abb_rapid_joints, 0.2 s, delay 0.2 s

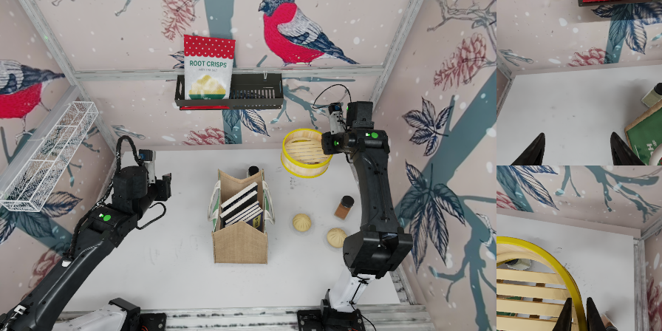R joints -6 101 117 -61 -11 -12, 463 -327 325, 70 11 -70, 17 -99 0, 12. L joints -24 64 64 -26 -18 -6, 356 213 304, 89 -3 -45, -6 -100 -5, 61. Camera -121 -58 912, 64 -1 -77, -2 -100 -1
T_ROB_R: MoveAbsJ [-5.9,100.8,117.0,-60.9,-10.6,-11.8], vmax, fine, tool0;
T_ROB_R: g_MoveTo 12.2;
T_ROB_L: MoveAbsJ [-23.8,64.1,63.5,-26.3,-18.2,-6.0], vmax, fine, tool0;
T_ROB_L: g_MoveTo 61.1;

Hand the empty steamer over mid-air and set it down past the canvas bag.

T_ROB_R: MoveAbsJ [11.6,89.4,112.3,-66.5,-1.1,-2.5], vmax, fine, tool0;
T_ROB_R: g_MoveTo 0.0;
T_ROB_L: MoveAbsJ [-39.8,78.0,107.2,-73.3,-20.9,-14.4], vmax, fine, tool0;
T_ROB_L: g_MoveTo 45.6;
